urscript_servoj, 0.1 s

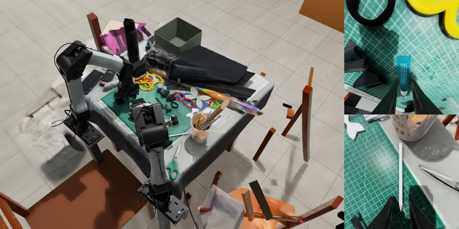R joints 56 105 56 -44 30 94, 227 -68 15, 40 -30 -87, -61 -80 0, 32. L joints -10 98 55 -46 1 -52, 272 210 15, 0 -1 -100, 66 -75 1, 30. Camera -228 -502 1060, 44 38 -81, 66 -75 0
servoj([0.9819, 1.8267, 0.9813, -0.7646, 0.5213, 1.6436]) # right
rq_move(168) # right
servoj([-0.1766, 1.7159, 0.9518, -0.8095, 0.0145, -0.9025]) # left
rq_move(175) # left

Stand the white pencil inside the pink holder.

servoj([0.9804, 1.8263, 0.9810, -0.7629, 0.5206, 1.6402]) # right
servoj([-0.1754, 1.7205, 0.9529, -0.8079, 0.0150, -0.9066]) # left
